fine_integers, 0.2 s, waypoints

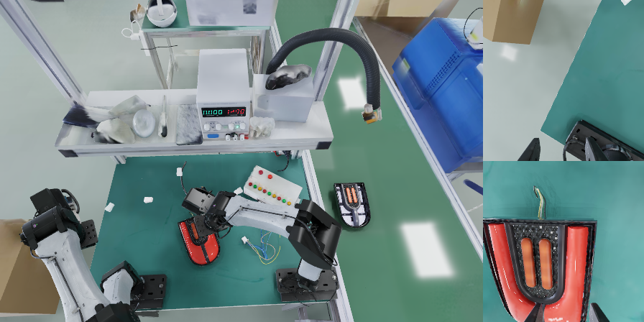R 166 39 90, 10 24 -97, 35 -92 -19, 40. L 105 399 184, 7 32 -95, 40 -88 -27, 39. Camera -111 -50 945, 53 -3 -85, -5 -100 1
16639,3900,8984,-28698,-5033,-2126,3978,10469,39894,18426,-27744,-5621,-1919,3930

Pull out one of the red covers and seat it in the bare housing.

16678,3880,8983,-28712,-5031,-2157,3974,10878,40075,18626,-27666,-5648,-2226,3966
